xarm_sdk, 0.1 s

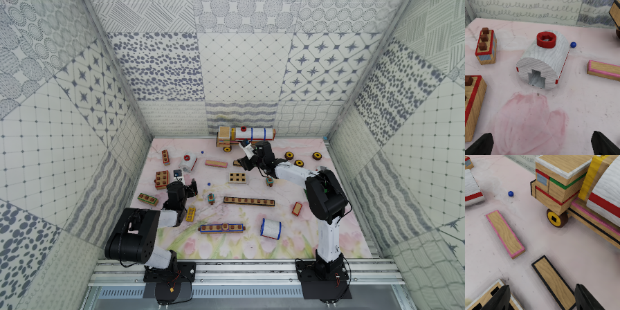R 496 -5 119, 63 56 -55, 68 -73 4, 57. L 375 293 77, 90 8 -42, 11 -99 4, 87. Camera -112 59 894, 63 -1 -78, -1 -100 0
right.set_servo_cartesian([496.5, -5.1, 119.1, 176.2, -56.6, 46.1])
right.set_gripper_position(555)
left.set_servo_cartesian([374.6, 292.6, 77.3, 174.5, -64.8, 11.1])
left.set_gripper_position(850)

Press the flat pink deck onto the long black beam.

right.set_servo_cartesian([501.7, 31.7, 107.3, 177.3, -54.1, 53.0])
right.set_gripper_position(549)
